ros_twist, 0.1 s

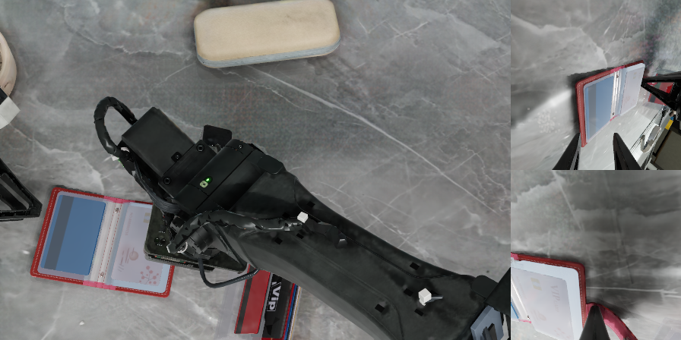R 339 66 15, 4 25 -97, -20 -95 -25, 0. L 383 238 56, -13 -65 -75, -17 -74 66, 32. Camera 156 1 752, 34 -2 -94, -6 -100 0

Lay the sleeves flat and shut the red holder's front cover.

right_twist: {linear: {x: 0.000, y: 0.000, z: 0.000}, angular: {x: 0.00, y: 0.00, z: 0.00}}
right_gripper: {position: 0.000}
left_twist: {linear: {x: 0.005, y: 0.017, z: -0.036}, angular: {x: -0.05, y: -0.01, z: 0.01}}
left_gripper: {position: 0.032}
